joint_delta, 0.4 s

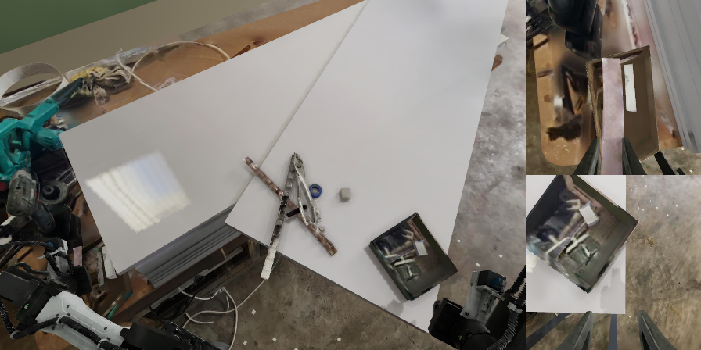R joints -6 79 99 -78 -2 -2, 307 -258 325, 53 -2 -85, -5 -100 -1, 42. L joints 93 77 62 -47 18 42, 35 557 181, 28 48 -83, 74 -66 -13, 20. Camera 97 52 970, 46 21 -86, 42 -91 0

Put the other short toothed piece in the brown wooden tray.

R500500500500500500501 L506527372722527511494
